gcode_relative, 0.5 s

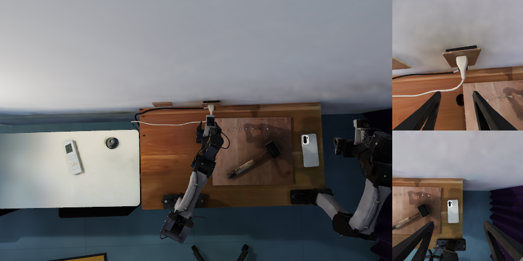R 272 -354 309, 45 -1 -89, 0 -100 1, 92. L 362 182 155, 77 -5 -63, -9 -100 -2, 58. Camera 271 238 1450, 5 0 -100, -4 -100 0

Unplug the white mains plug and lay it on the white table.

T2 G91 G1 X3.0 Y-4.2 Z-2.8 A0.0 B-0.8 C-0.1 S57.5
